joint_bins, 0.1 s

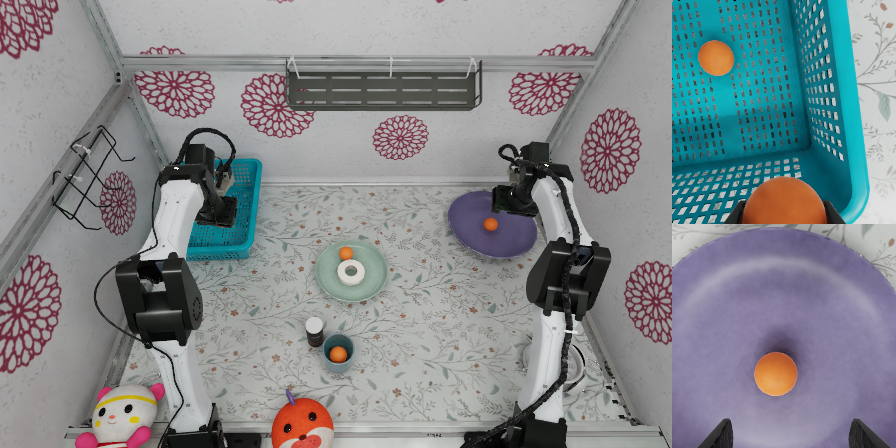R joints -11 141 135 -61 -1 0, 558 -411 112, 41 -8 -91, -18 -98 0, 62. L joints 5 120 114 -65 4 11, 482 332 163, 36 -2 -93, -12 -99 -2, 38. Camera -109 53 880, 63 0 -78, 0 -100 0

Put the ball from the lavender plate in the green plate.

128 128 128 128 128 128 172 117 124 120 130 127 126 88
